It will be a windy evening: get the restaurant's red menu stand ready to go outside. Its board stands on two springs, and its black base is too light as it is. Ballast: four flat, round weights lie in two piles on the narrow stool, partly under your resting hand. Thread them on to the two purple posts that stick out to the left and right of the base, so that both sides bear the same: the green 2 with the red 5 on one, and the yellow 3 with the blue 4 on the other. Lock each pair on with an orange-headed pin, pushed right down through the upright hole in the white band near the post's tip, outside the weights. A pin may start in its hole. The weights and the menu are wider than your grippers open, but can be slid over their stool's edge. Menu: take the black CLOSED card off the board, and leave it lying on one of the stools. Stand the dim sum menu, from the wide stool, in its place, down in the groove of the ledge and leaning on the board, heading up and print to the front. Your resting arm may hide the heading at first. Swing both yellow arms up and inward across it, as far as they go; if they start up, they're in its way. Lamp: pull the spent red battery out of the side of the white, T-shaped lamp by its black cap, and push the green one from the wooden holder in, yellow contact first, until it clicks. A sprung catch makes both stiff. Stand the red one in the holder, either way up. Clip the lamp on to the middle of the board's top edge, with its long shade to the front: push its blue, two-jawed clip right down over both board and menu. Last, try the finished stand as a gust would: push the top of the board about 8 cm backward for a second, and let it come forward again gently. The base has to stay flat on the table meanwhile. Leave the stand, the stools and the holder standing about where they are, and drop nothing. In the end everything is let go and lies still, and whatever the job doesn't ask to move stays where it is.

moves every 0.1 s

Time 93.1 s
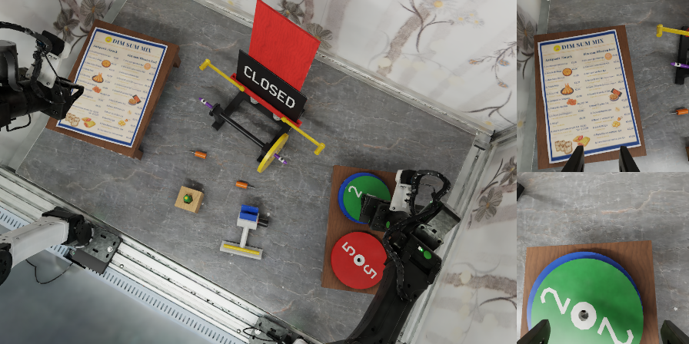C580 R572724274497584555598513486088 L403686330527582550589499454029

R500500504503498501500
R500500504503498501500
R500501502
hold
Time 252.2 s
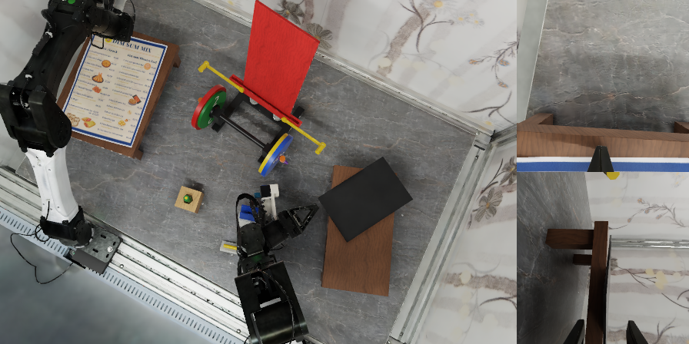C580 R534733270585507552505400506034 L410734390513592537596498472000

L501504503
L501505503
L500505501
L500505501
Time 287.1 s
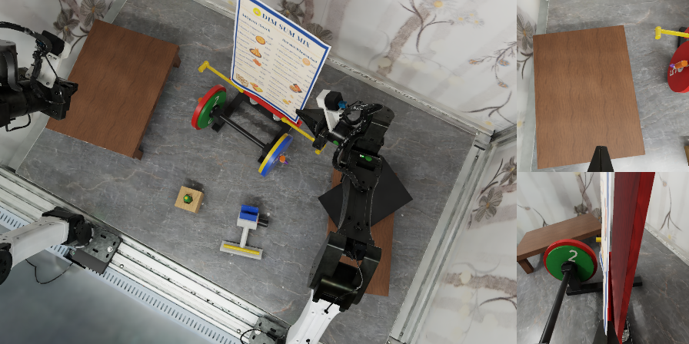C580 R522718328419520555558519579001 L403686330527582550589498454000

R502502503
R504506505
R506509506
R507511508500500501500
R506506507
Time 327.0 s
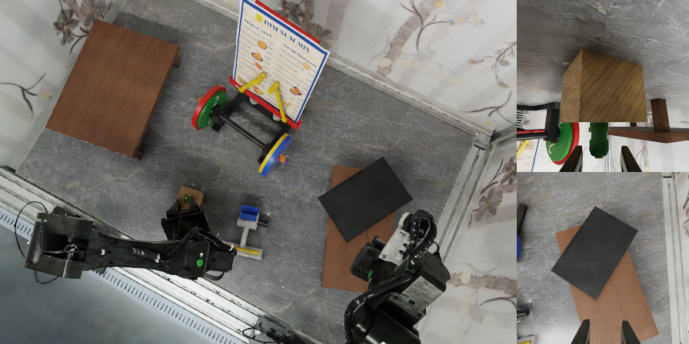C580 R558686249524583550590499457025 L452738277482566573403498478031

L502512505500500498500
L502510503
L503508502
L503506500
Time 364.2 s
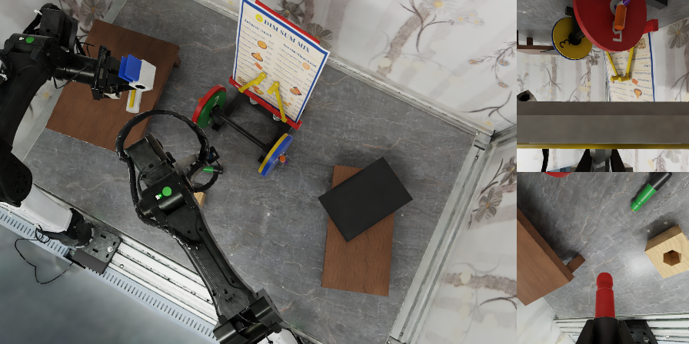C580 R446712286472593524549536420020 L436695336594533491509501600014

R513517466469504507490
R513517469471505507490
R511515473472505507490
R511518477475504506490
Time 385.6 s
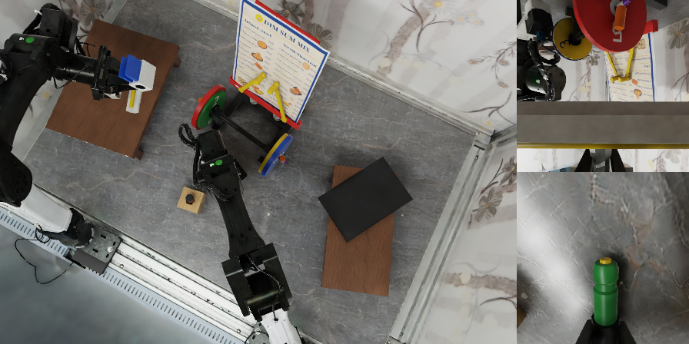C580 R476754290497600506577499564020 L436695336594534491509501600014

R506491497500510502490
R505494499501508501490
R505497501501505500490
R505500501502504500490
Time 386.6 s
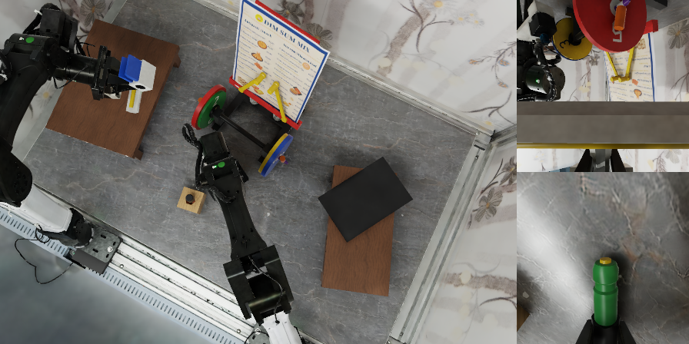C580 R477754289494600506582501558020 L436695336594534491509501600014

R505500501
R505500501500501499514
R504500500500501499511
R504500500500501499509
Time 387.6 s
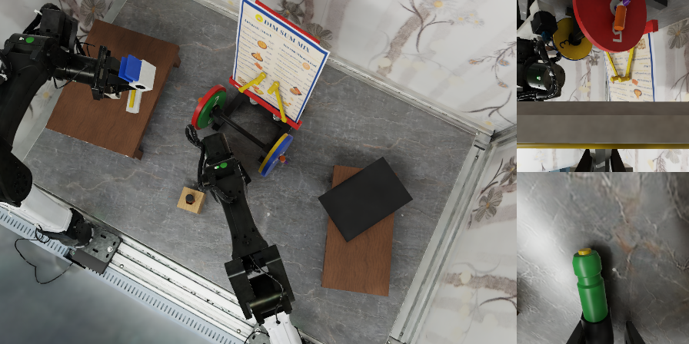C580 R478755288496600505583501556030 L436695336594534491509501600014

R497496504
R498497503
R499499501
hold
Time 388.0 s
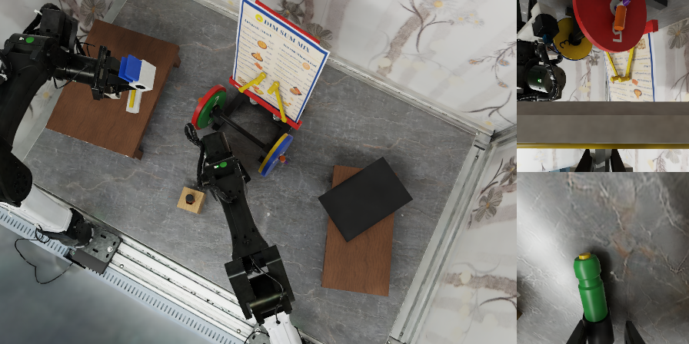C580 R478754289496600506583500556030 L436695336594534491509501600014

hold
R496489508504499502500
R492478516508499504500
R491474517514499508504
R492473514518499511500
R495478507522499514500
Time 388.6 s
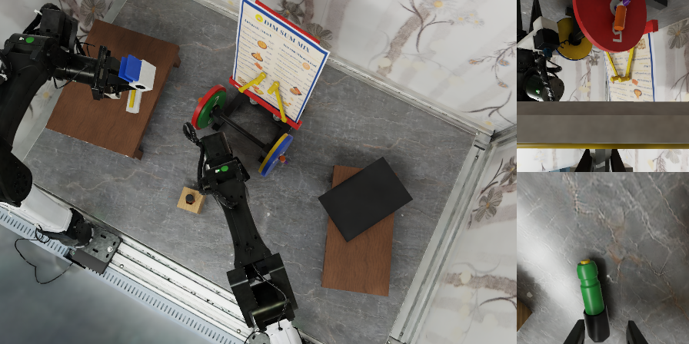C580 R477750291492599514583499556034 L436695336594534491509501600014

R496483506524498516500
R496487509525498517500
R494486514527498518500
R492483515529497518500
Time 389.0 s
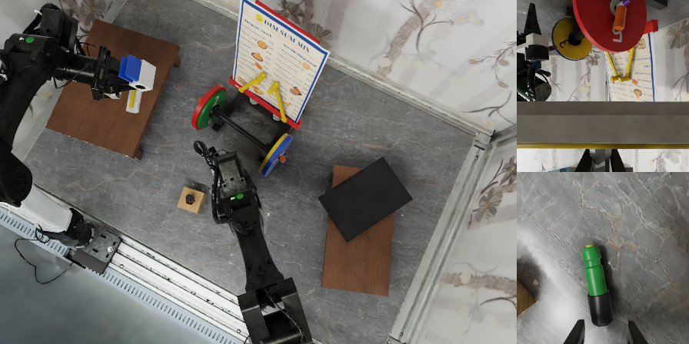C580 R479750288479592533583499555034 L436695336594534491509501600014

R492480515530497518500
R492476516531497518500
R493474516532497519500
R495477512530497518500
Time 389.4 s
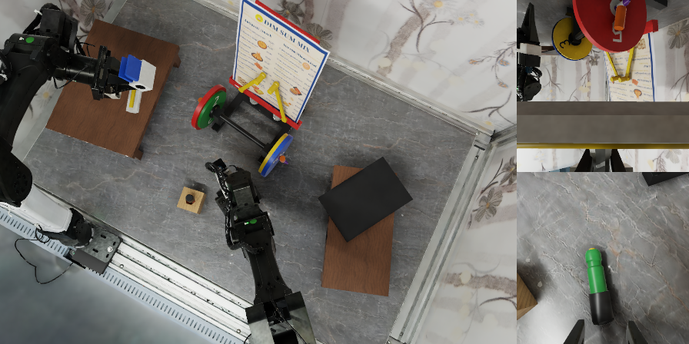C580 R479750287469581549583499555034 L436695336594534491509501600014

R496479508528497517500
R495478509522498513500
R494479509519498511500
R495479508517498510500
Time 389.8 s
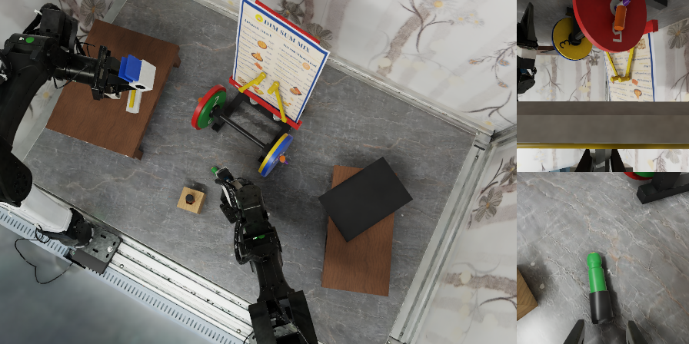C580 R479750287460567562583498556034 L436695336594534491509501600014

R498486503514499509500
R499491500511499508500
R499492500510499507500
R499494500510499507500
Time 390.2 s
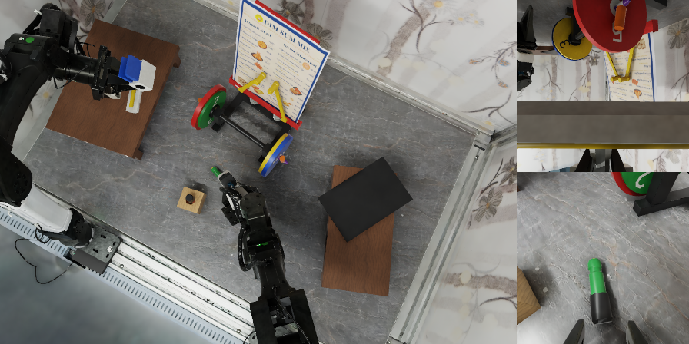C580 R480748287457560568583497556034 L436695336594534491509501600014

R500499498510499508500
R500500498508499507500
R499499499506499505500
R497494501505499504500
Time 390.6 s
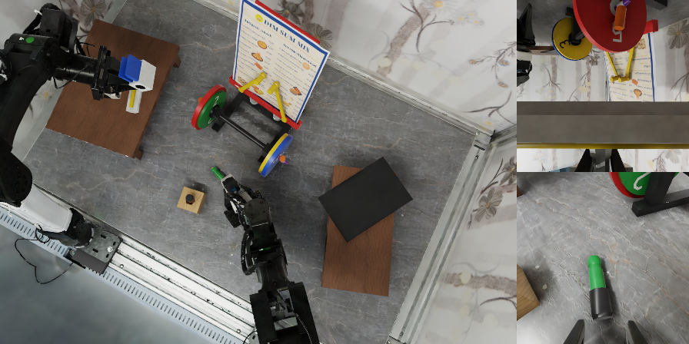C580 R480750286455555570583498555034 L436695336594534491509501600014

R497493502504499503500
R498496500503498503500
R498497499503498503500
R499498499502499502500
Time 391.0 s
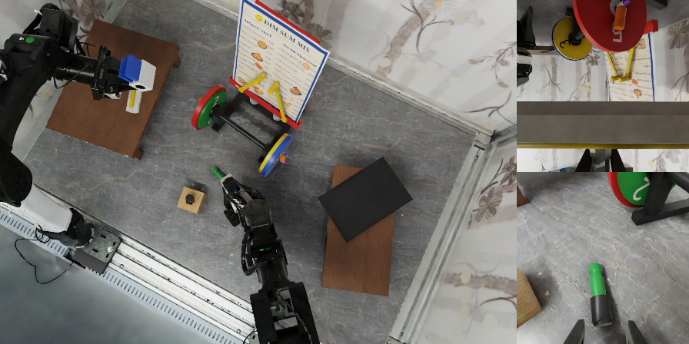C580 R479748287453552571583498556034 L436695336594534491509501600014

hold
R500502499
R500502499
R501502499
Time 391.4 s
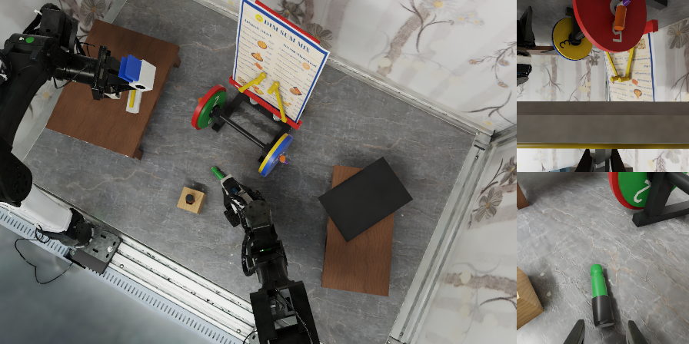C580 R479748287453551572583498556034 L436695336594534491509501600014

hold
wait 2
R497505502500496500500
R494508504500493500500
R492511506500491500500
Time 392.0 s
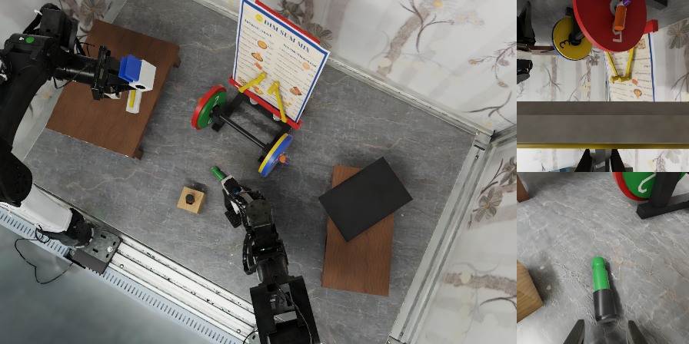C580 R479751286451553569581501558034 L436695336594534491509501600014

R491505510503491499500
R491500511504491499500
R492498510505492499500
R493499510504493499500
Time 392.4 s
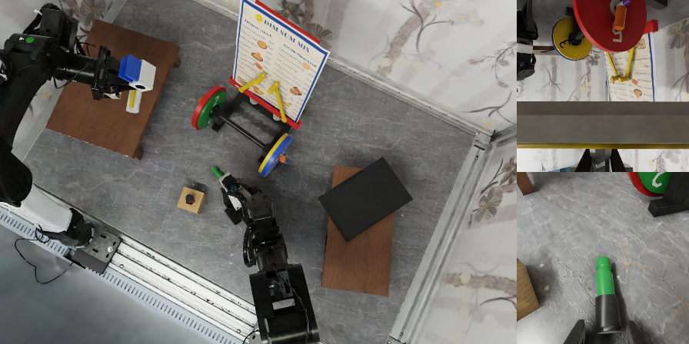C580 R477754288446553565578501563034 L436695336594534491509501600014

R494500509504493499500
R494501510504494499500
R494500509503494499500
R495500507503496499500
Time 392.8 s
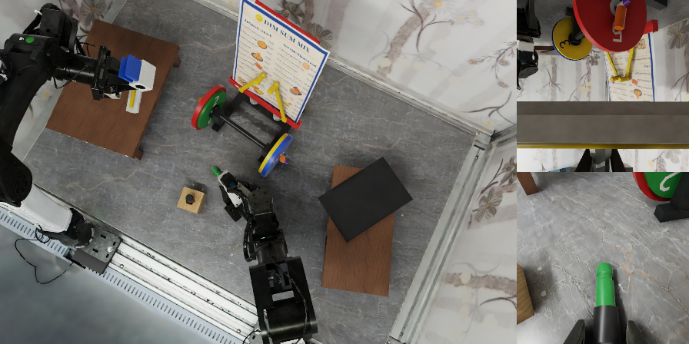C580 R476755290443552564575500566034 L436695336594534491509501600014

R497500504502497499500
R498500502
R499500502
R499500502
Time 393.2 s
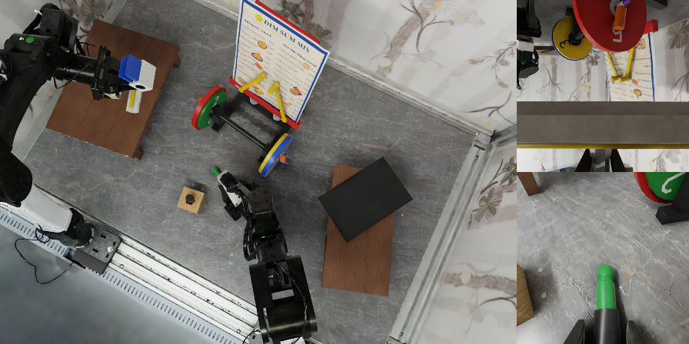C580 R476755290442551564574500567034 L436695336594534491509501600014

R499500502
R499500502501498499466
R499500502500499499466
R499500501500499499482
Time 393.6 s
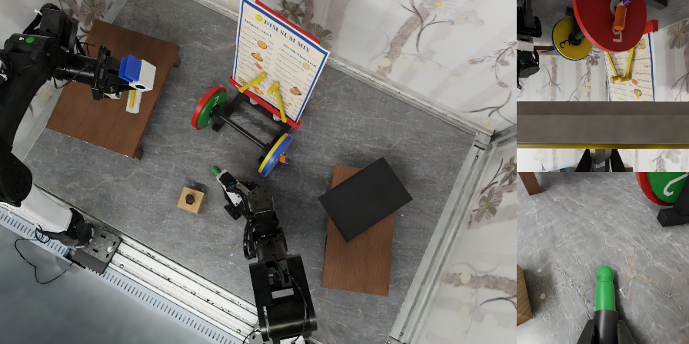C580 R476755291442551563573498568019 L436695336594534491509501600014

R500500500500500500482
R500500500500500500482
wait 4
R501492500496504501490
R502483500493507503490
R495466504493512507490
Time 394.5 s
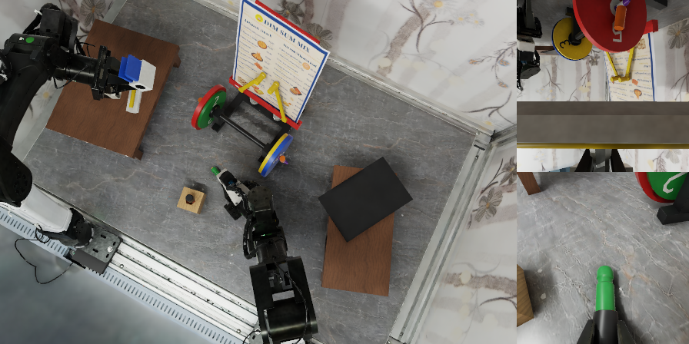C580 R476754290443553562575502567019 L436695336594534491509501600014

R489450509495517511490
R479443513497520514490
R475445514497521516490
R477450513495523516490
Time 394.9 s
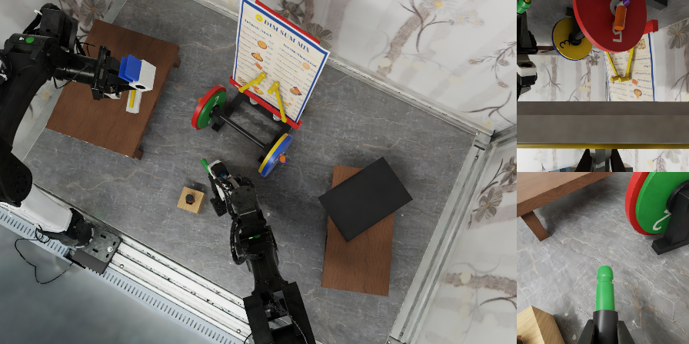C580 R469741292445549568581511558019 L436695336594534491509501600014

R479452514494525517490
R480450514495525517490
R480447514496526518490
R481446513496526518490
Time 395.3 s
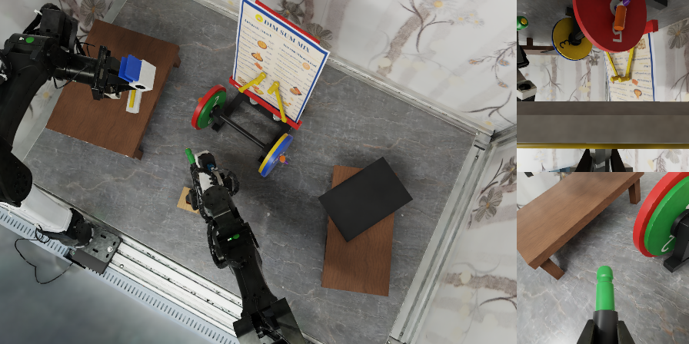C580 R458728296452546575588528539019 L436695336594534491509501600014

R482445513497526518490
R482445512497526518490
R483445511497526518490
R484446510496526518490
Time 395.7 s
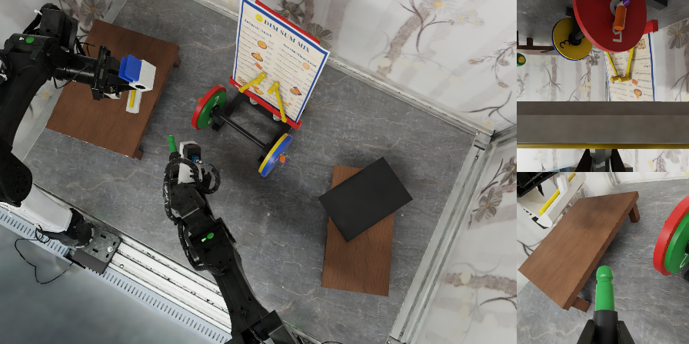C580 R449716299459543581588541523019 L436695336594534491509501600014

R484447509496526518490
R482449509496524517490
R479455509496522516490
R478461515496520514490
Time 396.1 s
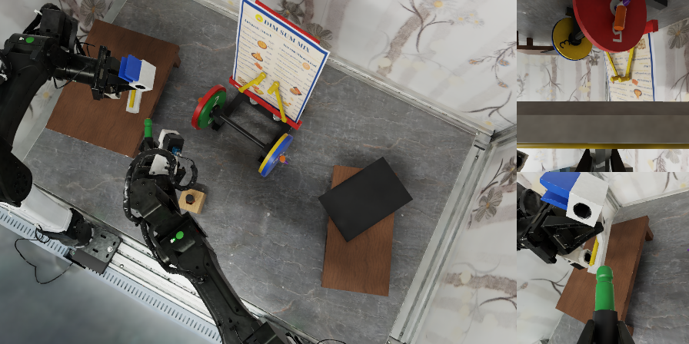C580 R439697302467537587582557507019 L436695336594534491509501600014

R480464521497518513490
R492477521498515509490
R503490516498511505490
R510501510498509502490
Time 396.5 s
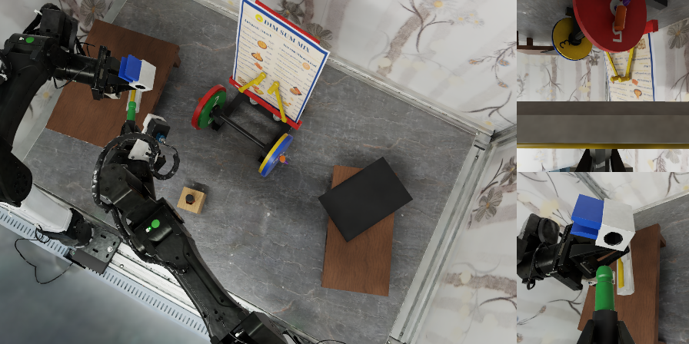C580 R432687309472535590575566498019 L436695336594534491509501600014

R509501510499507501490
R508497511500506501490
R509492513501506502490
R508491512502505502490
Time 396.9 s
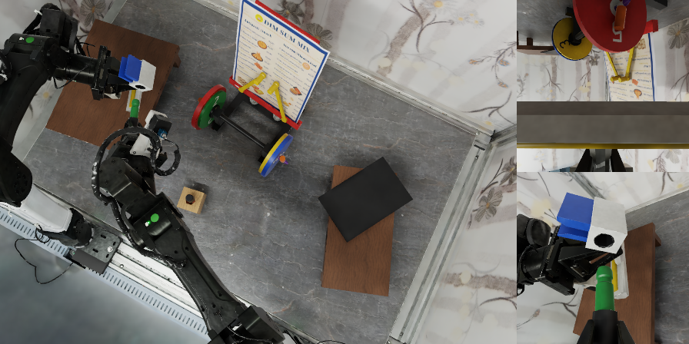C580 R433690311474537589575565494019 L436695336594534491509501600014

R507492509502505502490
R505494506502504502490
R504494504502504501490
R504493503502504502490
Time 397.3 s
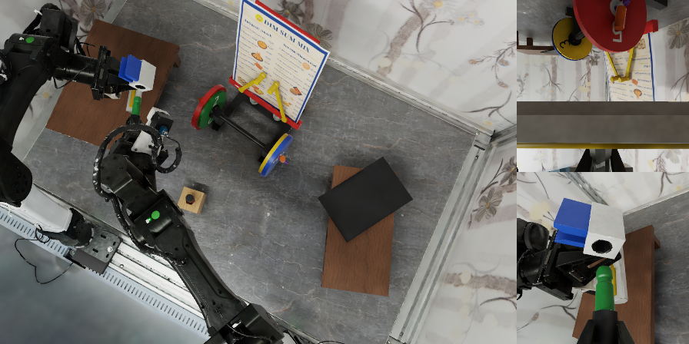C580 R433689312475537589575566493019 L436695336594534491509501600014

R504492503502504502490
R504492503502504502490
R504492503502503501490
R503495502
R502497501
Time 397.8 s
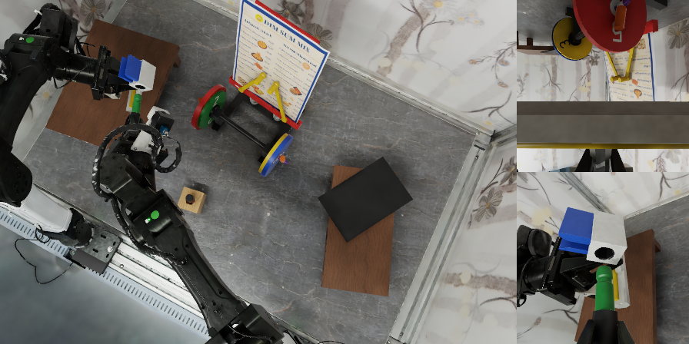C580 R434688313477536590574566493019 L436695336594534491509501600014

R502499501
hold
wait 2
R500499502499499500490
R500499504
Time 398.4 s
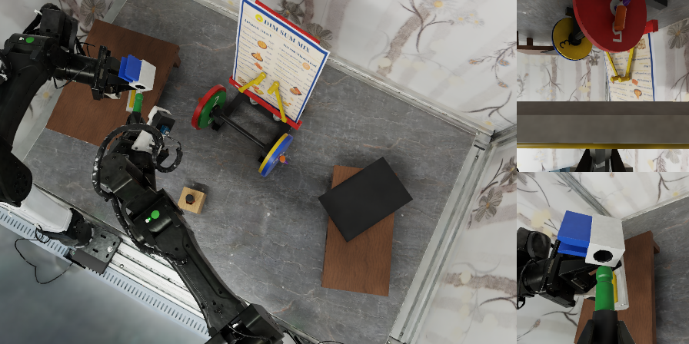C580 R435687314478535591574567492019 L436695336594534491509501600014

R501498506498498500490
R501501506497498500490
R499504503496497500490
R497506500496497499490
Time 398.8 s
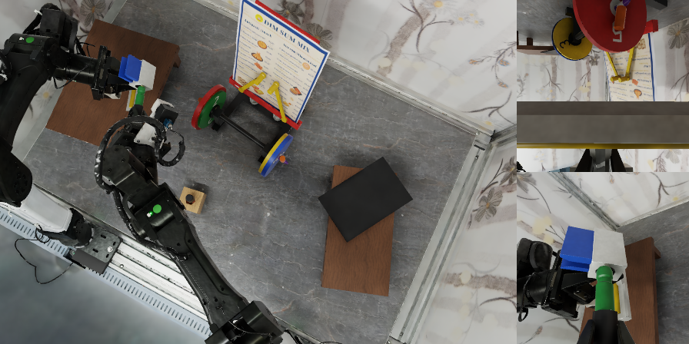C580 R436685316479535591573567491019 L436695336594534491509501600014

R496507497496497499490
R495506497497497499490
R495506497498497500490
R495505497498497500490
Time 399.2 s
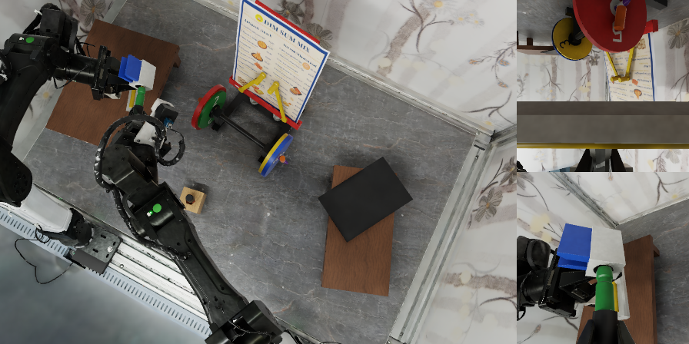C580 R436686316478536590574567491019 L436695336594534491509501600014

R496504499498497500490
R497504501
R499503503
R500501505
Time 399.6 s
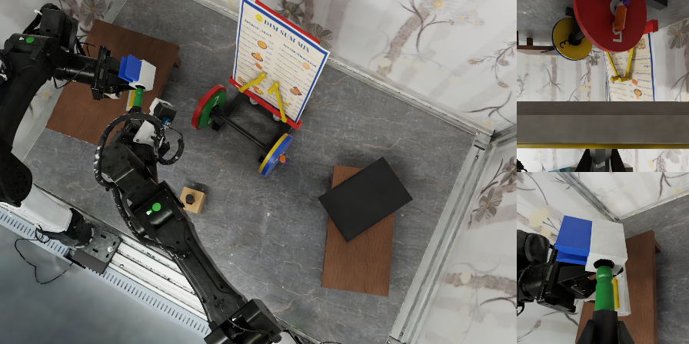C580 R435687316476538589574567492019 L436695336594534491509501600014

R501500506
R501499507
R501499507
R502499508
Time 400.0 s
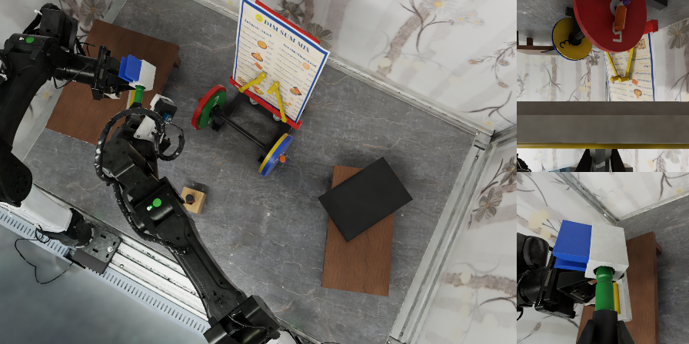C580 R435687318476538589574567491019 L436695336594534491509501600014

R502500506
R501500504
R501501501
hold
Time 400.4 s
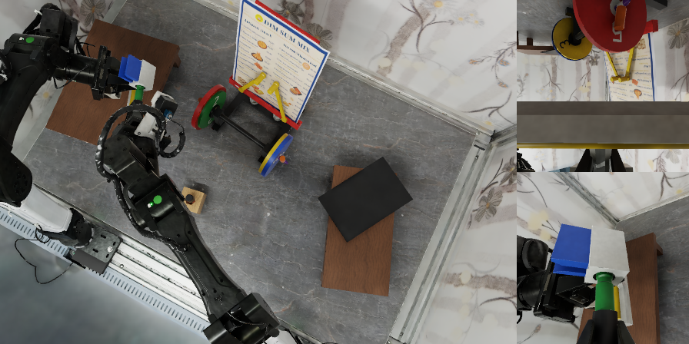C580 R435687319476538589573567491019 L436695336594534491509501600014

hold
R501500501
R501500502
R504499509501501499490 L501499498
R506499515 L502499496
R511498520502504499490 L503498493498501500490
R516497521503505499490 L503497490
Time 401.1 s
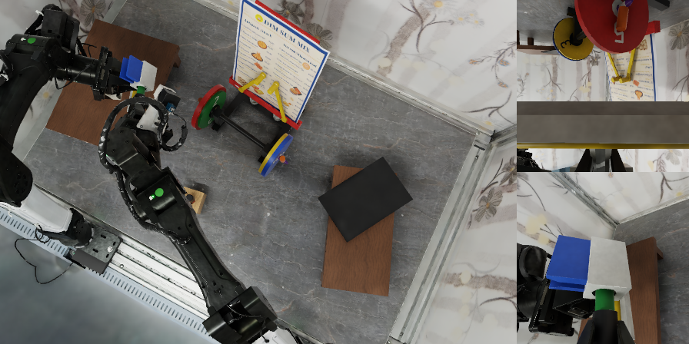C580 R436687323476538590573568491019 L437696336594534491509502600014

R520494522504507499490 L503495487497502500490
R526493526505509499490 L503494483496503499490
R531491530507511500490 L504493480496504499490
R535490530507512500490 L504492479496504499490
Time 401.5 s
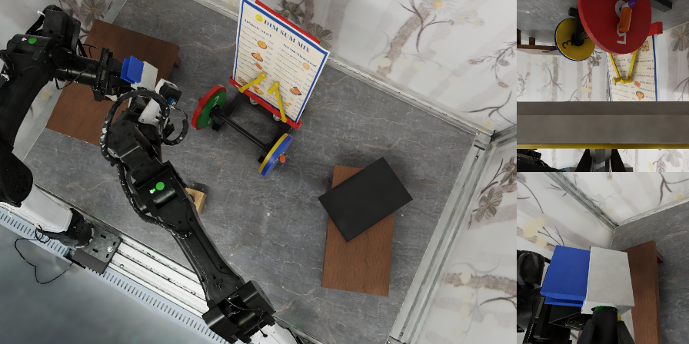C580 R436688326477538590573567490019 L437696335594534490509504600014

R537488530508513500490 L505491478495504499490
R539488532508514500490 L505491477495504499490
R540488531509514501490 L506491476495505499490
R540488530509514501490 L507491475494505498490
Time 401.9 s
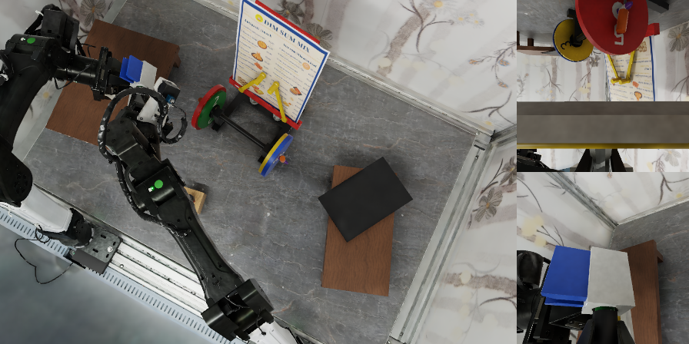C580 R436688327477539589574567490019 L437696336593534491508503600014

R540488529509514501490 L507490475494505498490
R540488529509514501490 L507490475494505498490
R532490523508511501490 L505492480495504498490
R525491517507508501490 L504493484496503499490
R519493514506506500490 L503493487497502499490
R516494511505505500490 L502494489498502499490
R513494508504504500490 L502494491
R510495506504503500490 L502495493499501499490
R508495505503502500490 L501495494
R506496503503502500490 L501495496
R504497501502501500490 L500496497500500499490
R501497500502500500490 L500496499
R500497499 L500496500501500499490
R500497499 L500496500
R500498499 L500496500
R500497499 L500496500
R500498499 L500496500
R500498499 L500496500
R500497499 L500496500
R500497498 L500497499
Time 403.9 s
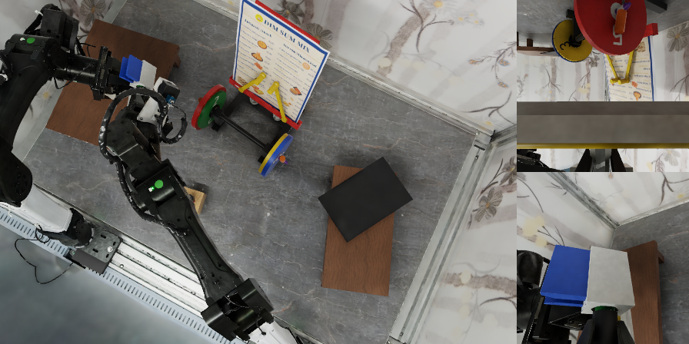C580 R436688327477538590574567491019 L436696336593535491508502600014

R501497498 L500497499
R501497498 L500497498
R502497498 L501497498
R502497498 L501497498
R502497498 L501497498
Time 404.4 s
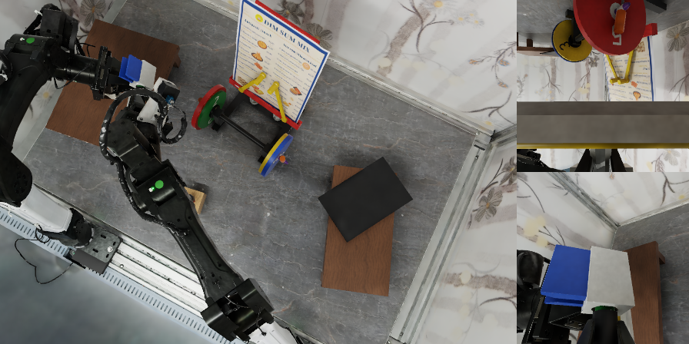C580 R436688327477537590574567492019 L436696336593535492508502600014

R502497498 L501497498
R502497499 L501497499
R502498499 L500497499
R502498499 L500498499
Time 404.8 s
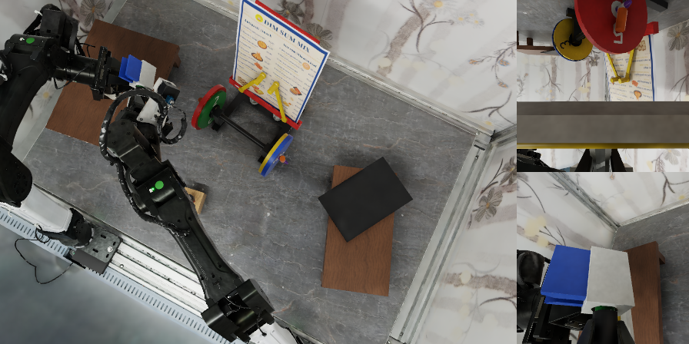C580 R436688327476537590574567492019 L436696336594534491508502600014

hold
hold
hold
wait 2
R501499501500500501514
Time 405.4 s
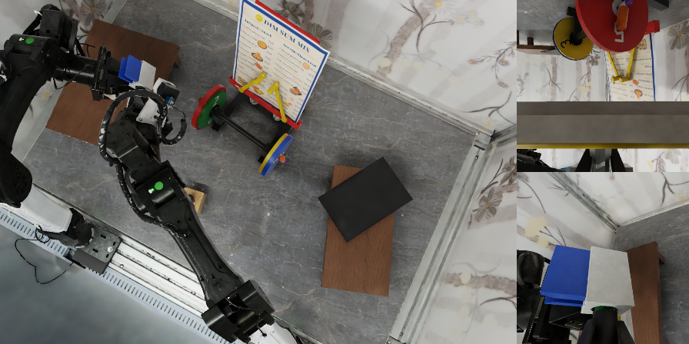C580 R436687326477537590574567492019 L436695335594534491508502600014

R502497502501501501514
R499499489500500500513
R496501475499499500500
R504501465497498498500 L500502503501499501490
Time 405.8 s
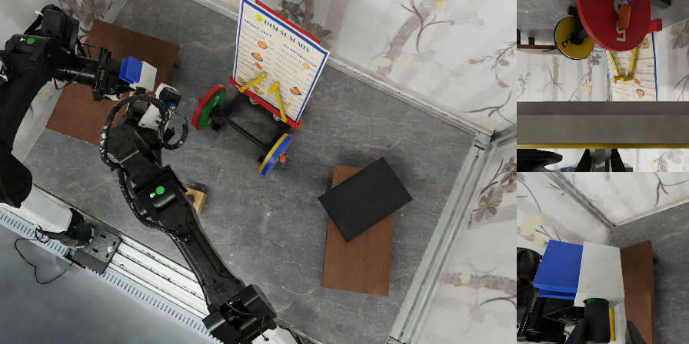C580 R437688322478539590575565490032 L437695335594533490510502600014

R512501461495498497500 L499502505501499502490
R518503464495498497500 L498503507502498502490
R525503471495499496500 L499503507505499503490
R530503476494500496500 L501503508507499505490
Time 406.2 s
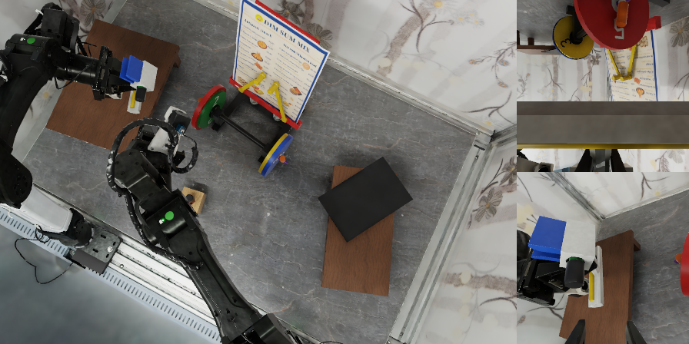C580 R444688310480545587578561487032 L437695335594533491510500600014

R533502480494500495500 L503503508509499506490
R527503487495499496500 L502503508508498507490
R528505486494499496500 L504501509511499508490
R527507483493498496500 L505501510513499509490
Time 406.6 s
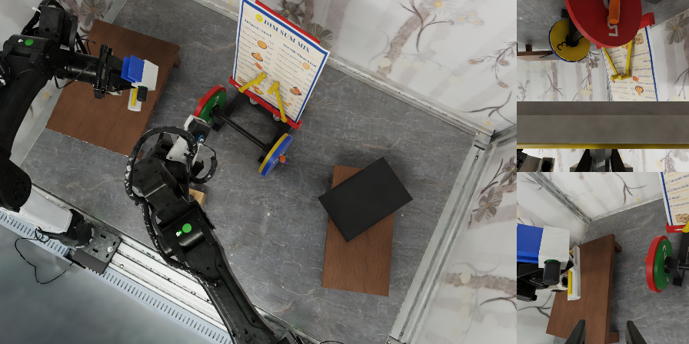C580 R455687305485549586581556482032 L439693336593537493510493599014

R531509478492497495500 L507500511516499510490
R521506484494497497500 L504501511513498509490
R521504484494497497500 L505499512514498509490
R523506483493496496500 L505499515516497509490
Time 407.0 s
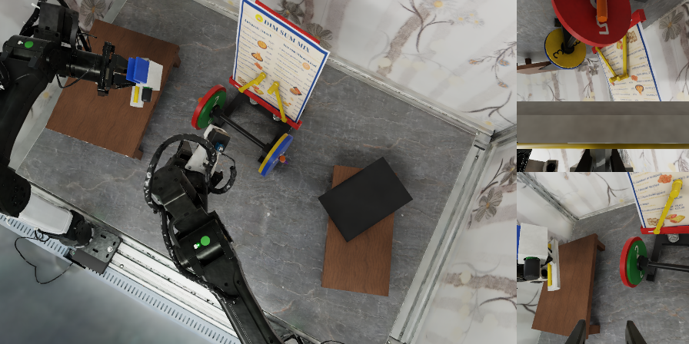C580 R464687300488553584583552479032 L441691336591541496512484598014

R530510478491496495500 L507498515518498510490
R522508484493496497500 L505499514515497508490
R521506483494496497500 L504498516516497508490
R522508482493496496500 L504497518518497508490
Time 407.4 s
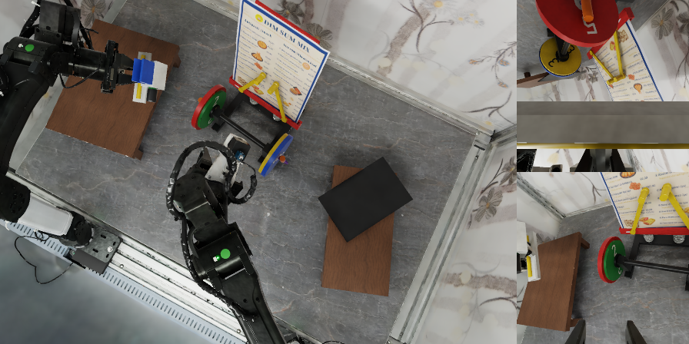C580 R476687293492559581585546475032 L443689337589547501514472595014

R529510478491497495500 L507495518520497509490
R520507484493497497500 L505496517517497507490
R520506483493496497500 L505494518519497507490
R522509482492495497500 L505494520520497508490
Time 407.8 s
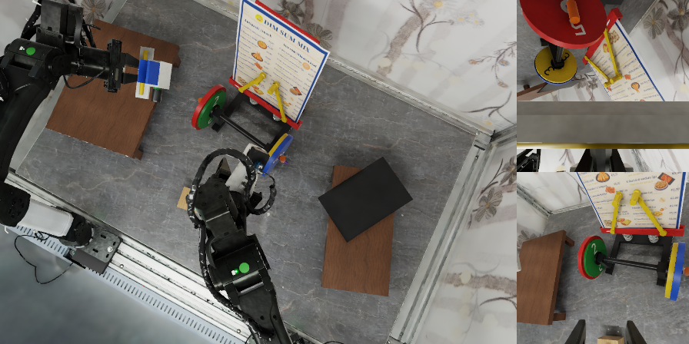C580 R486686288496563578587540472032 L446688337586550505516463591014

R530511479491496496500 L507492521523497508490
R533508477491496496500 L509489520525497508490
R531507476491496496500 L508488521526497508490
R530508476490495496500 L508487523527496508490
